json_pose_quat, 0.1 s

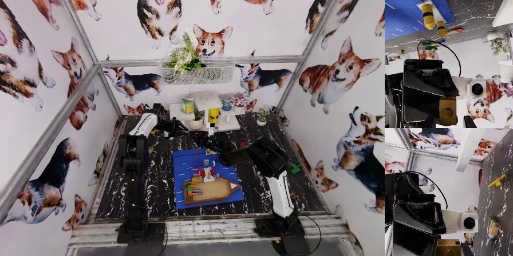R 432 69 166, 57 82 4, 17 -7 -98, 20. L 437 101 180, -2 -90 -44, 98 -10 17, 26. Camera -145 74 863, 66 -1 -75, -3 -100 -2
{"right": {"position": [0.432, 0.069, 0.166], "rotation": [0.667, -0.676, 0.147, -0.277], "gripper": 0.020}, "left": {"position": [0.437, 0.101, 0.180], "rotation": [0.404, 0.660, 0.534, -0.341], "gripper": 0.026}}

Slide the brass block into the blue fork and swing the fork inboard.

{"right": {"gripper": 0.000}, "left": {"position": [0.439, 0.113, 0.179], "rotation": [0.406, 0.656, 0.536, -0.343]}}
